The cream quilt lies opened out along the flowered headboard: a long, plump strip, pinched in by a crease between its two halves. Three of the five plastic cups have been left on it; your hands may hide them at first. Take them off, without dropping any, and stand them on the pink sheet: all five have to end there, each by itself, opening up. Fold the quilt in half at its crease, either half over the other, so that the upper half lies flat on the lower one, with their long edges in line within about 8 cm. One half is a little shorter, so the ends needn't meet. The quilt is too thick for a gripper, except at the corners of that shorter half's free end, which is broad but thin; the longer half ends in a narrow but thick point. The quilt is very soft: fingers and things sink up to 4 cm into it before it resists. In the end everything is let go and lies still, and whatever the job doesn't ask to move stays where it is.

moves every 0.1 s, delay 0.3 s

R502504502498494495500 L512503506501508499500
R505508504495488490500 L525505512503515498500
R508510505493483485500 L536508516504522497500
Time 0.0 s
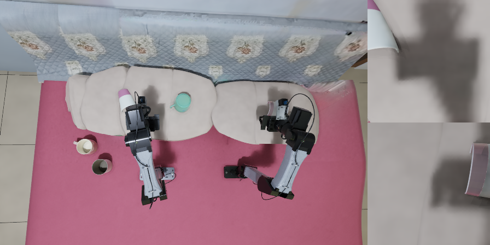C580 R622728295498588547600502501092 L474727294498589545600501502093

R509510506492480482500 L540508516505525497500
R509507507494478481500 L541508516505526497500
R508504508494477481500 L543508515505527497500
R509503508494476481500 L544508515505527497500
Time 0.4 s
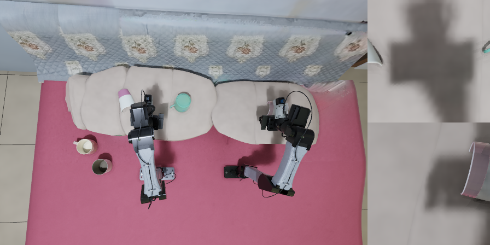C580 R624732296501592539599493512092 L482730298507588547599499486093

R509502509494476481500 L544510515505527497500
R510500509495476481500 L544510514505527496500
R509498509495476480500 L544511513505527496500
R509498509495476480500 L545511512505527496500
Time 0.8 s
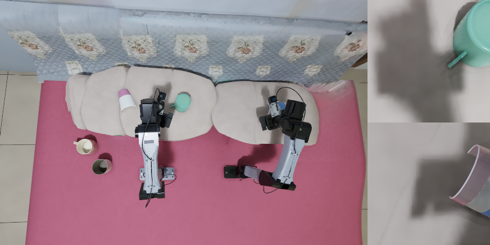C580 R627736298508594532592480535092 L495733304522585549592499461093

R509497510495478482500 L542510510505526497500
R508496510497483486500 L532507506504520497500
R508496511496482485500 L520503502503513498500
R508496512496480484500 L511500500502508498500
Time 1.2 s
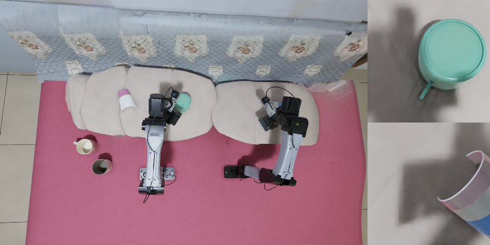C580 R630739299517595527577470556092 L507737309536581545579499439093

R509496514495478483500 L508499499501505498500
R510496515495477482500 L507499500501504499500
R509496515494477481500 L506499500501504499500
R509496514493477481500 L506499500501504499500
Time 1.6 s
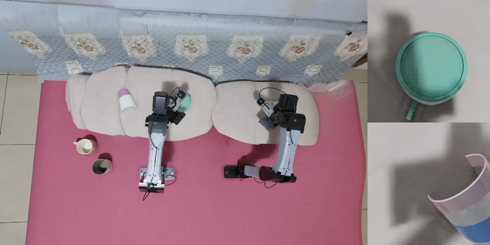C580 R632740301525594523562466571092 L511737310540580543574499433093

R507497510495483486500 L504499500501503499500
R507497510495484487500 L503499501
R506498510494484487500 L502499501
R504499510494485487500
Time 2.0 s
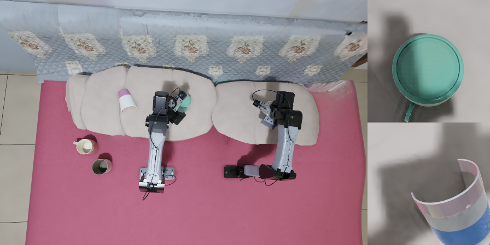C580 R635740305535591523541463584092 L512738310542580543572499431093

R504500510493484487500
R505500510493484487500
R505501509492485487500
R503502507494489490500
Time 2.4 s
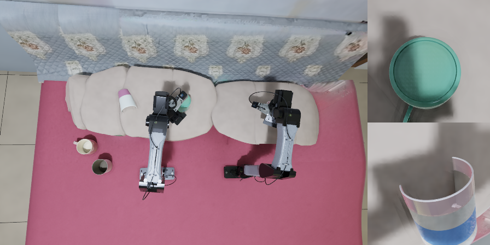C580 R636740307541588524525464590092 L512738310543580542571499430093

R501501506496493494500
R500500504498496496500
R499499505500497497500
R499499504500497498500
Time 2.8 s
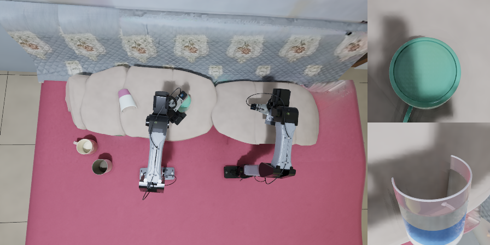C580 R638741308546586523512468594092 L512737310543580543571499430093

R498499504500498498500
R498499503
R499499502
hold
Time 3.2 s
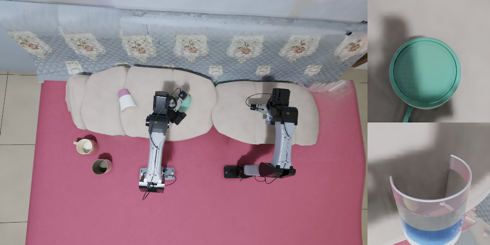C580 R638740309547585523510469594092 L512737310543580543571499430093

hold
hold
R506511505501500497500 L505511507
R513523510501500494500 L510523515499499499500
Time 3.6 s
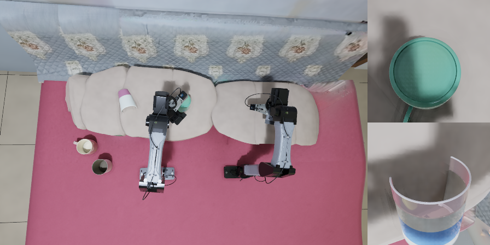C580 R637741309547585523509469595092 L512737310543580543571499430093

R515529505498500494500 L511532513496499500500
R518526499497501496500 L510538510493498500500
R520523499498501498500 L510535510495497501500
R521520498 L509531508496497501500
R519518497 L507529506495497501500
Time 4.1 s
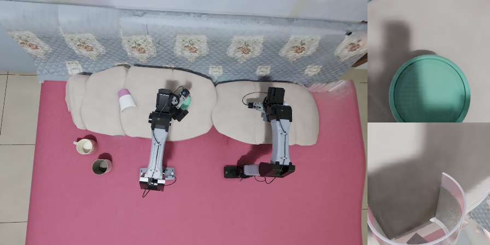C580 R639749315551582526506467594092 L517743316545578544570500428093

R515516498 L504525504496497501500
R512515498 L503522503496497501500
R510513497 L501519501496497501500
R508513497 L501517501496497501500
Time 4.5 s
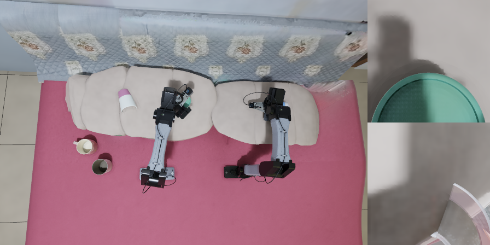C580 R645755316553581526506466594092 L521750320545578543570500428093

R506511497 L499514500497497502500
R504509496 L498512498497497502500
R503508496498501502468 L496510497497497502468
R504507496499501502468 L496509497497497501468
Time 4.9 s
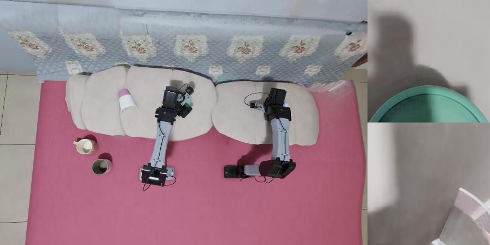C580 R647757316553581526505467594092 L522753321545578543570499429093

R504506497499501502479 L496509497497498501481
R503507496499501502479 L497508497497498501481
R503506496499501502479 L497508497497498501481
R503499496 L497501497497498501490
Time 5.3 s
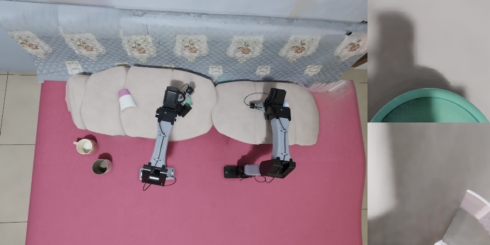C580 R647757316553581525505467594082 L522754321544579543570499429081

R503492497 L497493498497498501490
R503481497 L497482498
R503470498 L498471500
R503456503503501500490 L499457505
R502446505505501500490 L501443509506500499490
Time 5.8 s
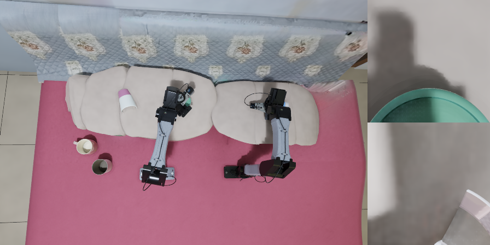C580 R647757315552582522506470595082 L521753319543581540571497430081

R502459505505501500490 L502452509507500498490
R502476504505501500490 L502468508507501498490
R501490501 L501484504504501499490
R501493500 L501487503503501499490
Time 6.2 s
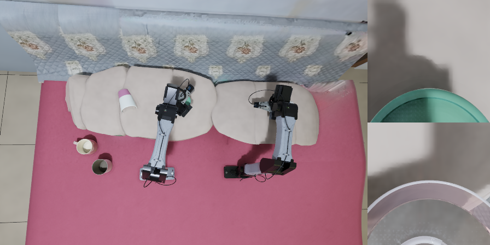C580 R647744315552582523506470595082 L521743320542582540572497431081

R500492500 L501486503504501499490
R501491500 L501485503504501499490
R501492500 L501487503503501499490
R500495500 L501491502
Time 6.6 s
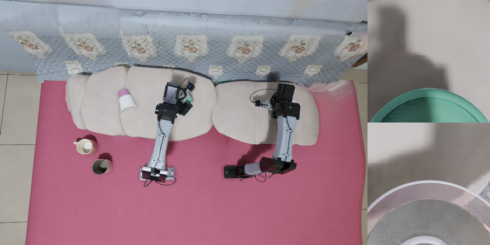C580 R647744316552582523506470595082 L521742320542581540572497431081

R500497499 L500496501
R500497500
R500498500
hold
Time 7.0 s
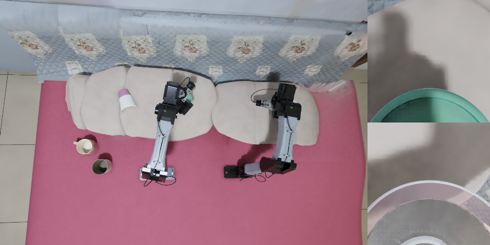C580 R648743316552582524506469595082 L521739321543580542572498431081

hold
hold
hold
hold
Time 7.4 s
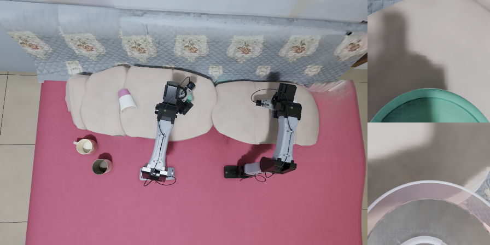C580 R648742316552582524506468595082 L521739321543580542572498430081

hold
R487499492500498505490 L506497496499498494490
R473499484501497511490 L512495493498496488490
R468498482502496513490 L514494491498495485490
R462495479504496515490 L513495485496494483490
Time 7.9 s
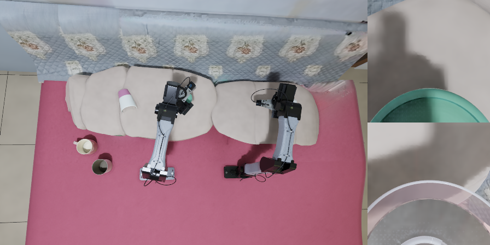C580 R647743315551583523507469595082 L522739320544580541571497430081

R456497476503494517490 L514492482495494482490
R453501476502493518490 L515489481495494481490
R452503476501493519490 L515490481494494481490
R451503476501493519490 L516493481493494481490
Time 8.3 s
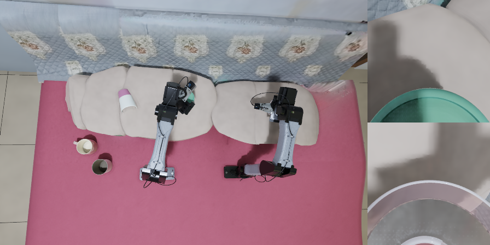C580 R639741308539589525510469595082 L526738320553573543573486433081

R451503476501494519490 L516494481493495481490
R451503475500494520490 L516494480493495480490
R451503474500494520490 L515494480492495480490
R452503475500494520490 L514495480491495481490
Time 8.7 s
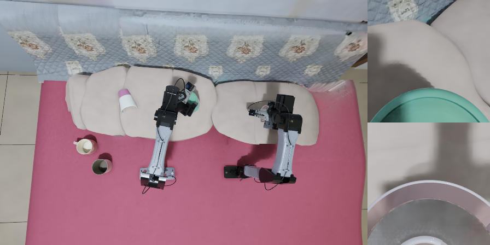C580 R627740301522593528510469594082 L530735318563564544573472437081

R451504474499493521490 L514495480491496481490
R450504472498493521490 L513496480490496480490
R452505473498493520490 L512497480490496481490
R452506473497493521490 L512497480489497481490
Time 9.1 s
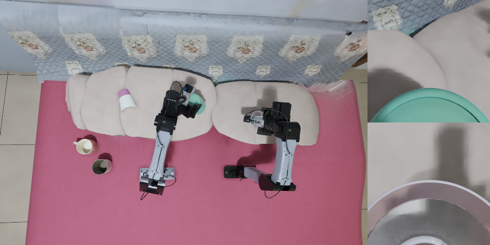C580 R614739294504595530511469595082 L534733315572552545568456442081

R452507472497493522490 L511497480489497480490
R455508474497493521490 L510498481489497482490
R454509474496493521490 L509498479488497481490
R453511476496493522490 L509498480488498480490
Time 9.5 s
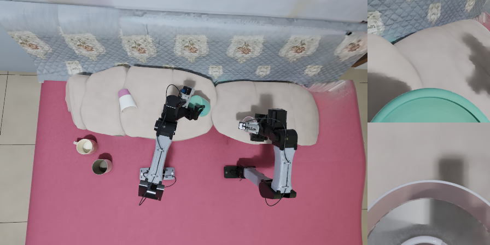C580 R602739286485595529511472595082 L538731313580540546560442446081

R457511478496493521490 L507499481488498482490
R457513476495493521490 L507500481487498482490
R456515474495492522490 L506500481487498481490
R460514475494492520490 L504500482487498483490
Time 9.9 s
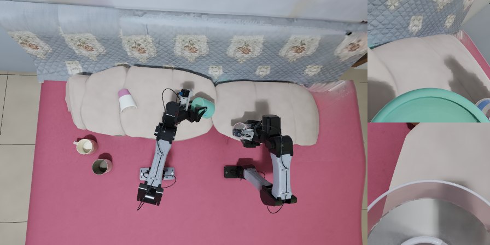C580 R591742279467591526511476597082 L541729309585526546549429450081

R460516474493492521490 L503501482486499482490
R458518474493491522490 L503500482486499480490
R464517474492491520490 L503502483487499483490
R464517472491491521490 L502503483485499482490
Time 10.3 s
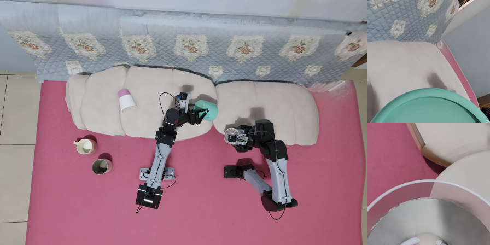C580 R580746274450584522509479597082 L543727306588513546536418455081

R462519472491490522490 L500501484486499481490
R467517473491490519490 L499502486487498483490
R469520471490490519490 L498503487485499482490
R468522471490489521490 L496502487486498480490
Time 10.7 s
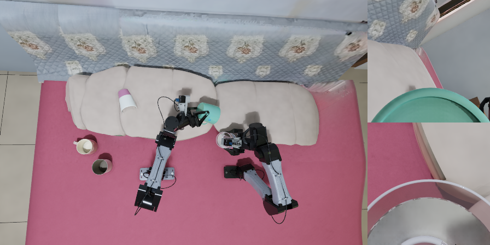C580 R570753269434574516505484599082 L545725302590499544519411459081

R473520471490490518490 L495503490487498483490
R474522470488489518490 L494504490485498482490
R473525470489488520490 L493501489486498480490
R479523471488488516490 L494503491486498483490
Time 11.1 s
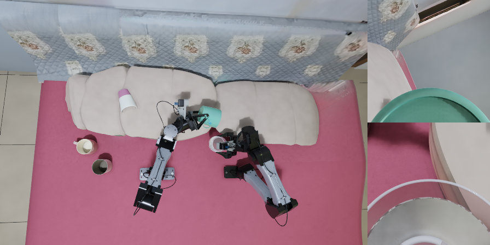C580 R562760264422562507500489599082 L545724298589486543502406466081

R483527469486488515490 L492505492484498481490
R482528472489488517490 L490502491485498478490
R484537469487487515490 L491505494487498482490
R489541467485487512490 L493510501487497489490
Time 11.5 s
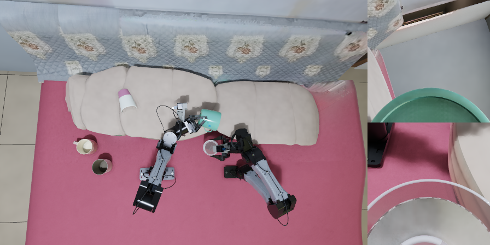C580 R555767260413548499494491599082 L544722294586474543485405472081

R494540472487489508490 L494511504489497494490
R498537475488492505490 L495508503493497496490
R499531478490493503490 L496508502495497497490
R500526479492494502490 L496508501495497498490
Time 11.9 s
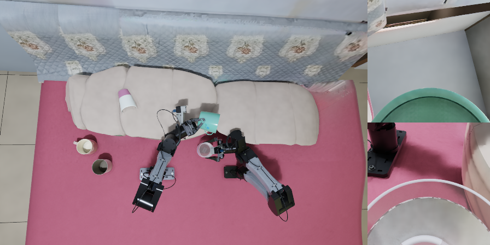C580 R551779257407535491488493599082 L543721292583466545473406478081

R501522481493494501490 L497506500497498498490
R501519482494494501490 L497502500
R501516483495495502490
R502512482496495502490
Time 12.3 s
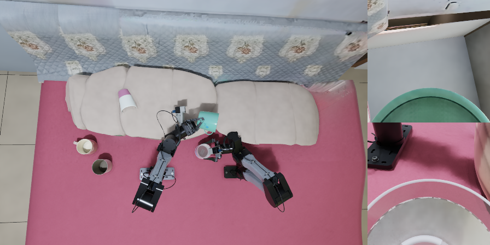C580 R550787256407534488486497599082 L543724293581467548472406482081

R502512481495495501490
R502512482495495501490
R503515482495495500490
R504517481494496499490
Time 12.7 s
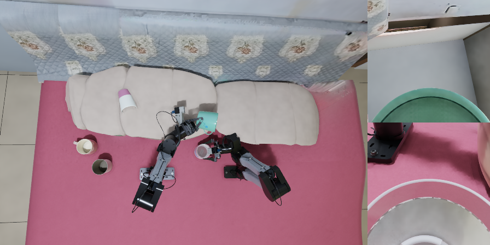C580 R550790256406532488486497599082 L542724293580466549471406482081

R504517482494497498490
R505516482493498497490
R506516482492498496490
R506516482492498496490
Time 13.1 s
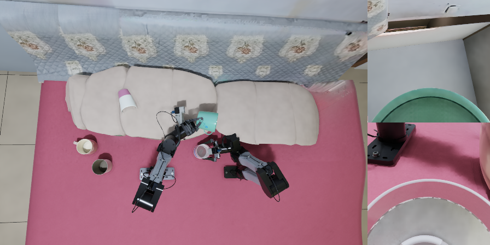C580 R549790256405529486483494598082 L542723293580466549471406482081

R506516483493498496490
R506516483493498496490
R505515483493499496490
R505514484492499496490
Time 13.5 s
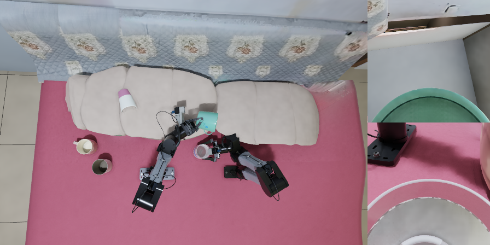C580 R549790256405529486483493598082 L542723293580466549471406482081

R506515484491499496490
R505515484492499496490
R505514484492499496490
R503509490494500497490
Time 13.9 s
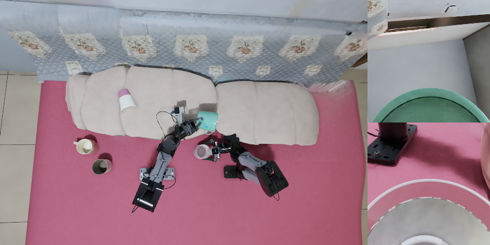C580 R549790255405529485483493598082 L542723293580466549471406482081

R501503497498500499490
R501504496
R501504496
R501504496497500498514
R501504496497500499511
R501504496498500499509
R501502497
R501502497
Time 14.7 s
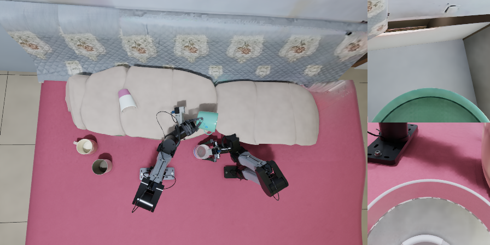C580 R549791255406530485483494598091 L542723293580466549471406482081

R501502497
R505493498
R508484499
R510471504504499502500
R508460511509499506500
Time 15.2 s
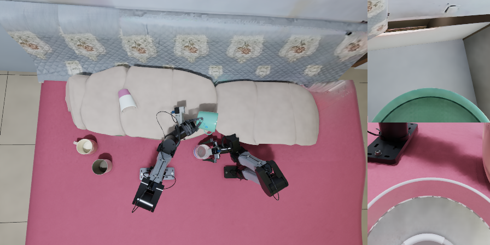C580 R550792254406531484483499598092 L542723293580466549471406482081

R508455513513498508500
R509455511513497508500
R509454510513496508500
R509452511515496508500
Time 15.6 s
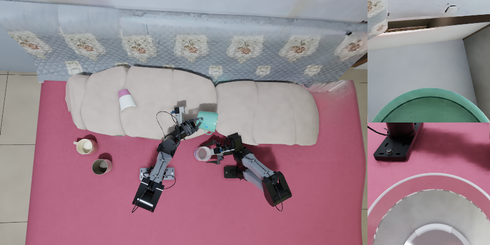C580 R555787252408535483485508599092 L542723293580466549471406482081

R509445513515498509460
R509440515515499509460
R509429520512504508480
R508422524509508507500
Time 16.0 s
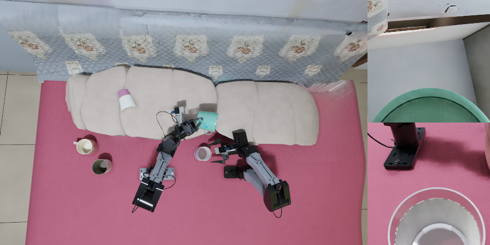C580 R559777253408535482485511598071 L542723293580466549471406482081

R508417527505512506500
R508417526499515506500
R507419525493517505500
R507420523488519505500
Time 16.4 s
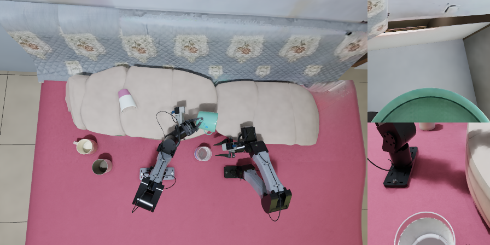C580 R563757259406533490493508599051 L542723293580466549471406482081

R506422521485520505500
R506426520483521504500
R505432519482522504500
R505437521483522504500
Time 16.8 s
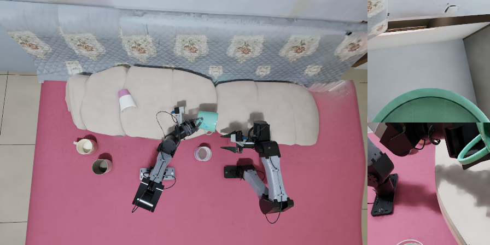C580 R565733269405530505510515598051 L542723293580466549471406482081

R504460514485517503500
R503479508490511502500
R503490504495506501500
R502490502500503501500
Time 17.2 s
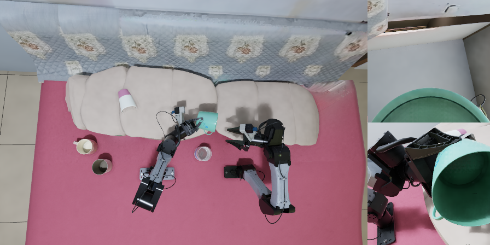C580 R565715275407529520529530591051 L542723293580466549471406482081

R502489501503502501500
R502488500504501500500
R501489499504501500500
R501492499503500500500
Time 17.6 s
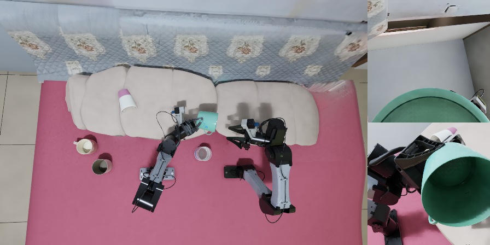C580 R566715276407531522533537587051 L542723293580466549471406482081

R501499499
hold
hold
hold
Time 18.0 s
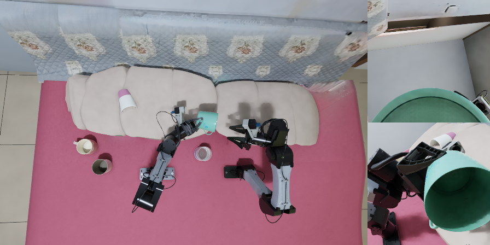C580 R566712276407530523533534588051 L542723293580466549471406482081

R491503499502501501500
R482506500503502503500
R472514500498503504500
R468521503491504504500
R477523508488505502500
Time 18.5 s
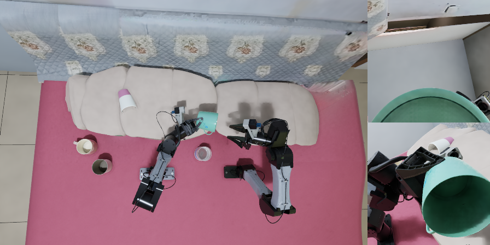C580 R564710277407526526532525591051 L542723293580466549471406482081

R481524511487506500500
R481520512491505499500
R480519511493503498500
R483521511493503498500
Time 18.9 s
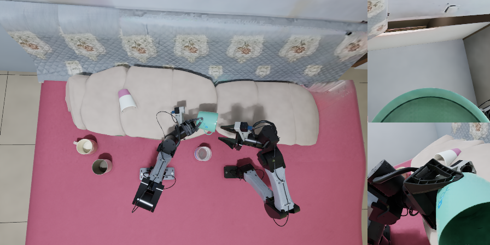C580 R555712276406522526531528591051 L542723293580466549471406482081

R486519510494503498500
R488518508495503498500
R489517507495502498500
R489517506496502498500
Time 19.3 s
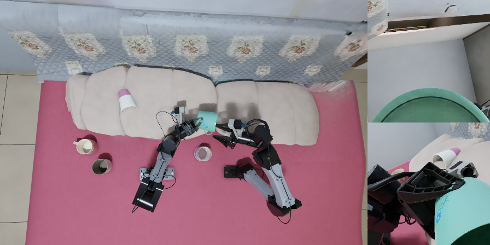C580 R549714278406523526532530590051 L542723293580466549471406482081

R488517506496501499500
R488516505496501499500
R491517504495501498500
R494516503495501498500
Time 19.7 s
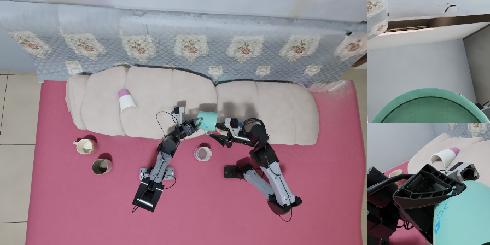C580 R547714279406523527533530590051 L542723293580466549471406482081

R496514503496501498460
R496514502497501499460
R496513501497500499471
R495512498497498499487 L501504502
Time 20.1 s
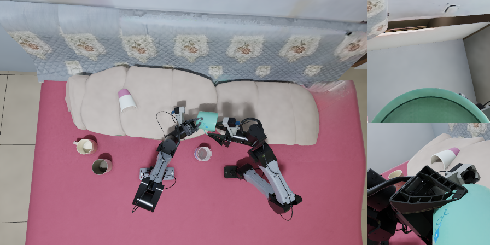C580 R546715281407524528535530589029 L542723292580465548471406481081

R496512498499498498489 L502505502
R496511499502498497491 L502504502497500500490
R496511499503497497491 L502504502497501500490
R497510499504497497491 L502503502
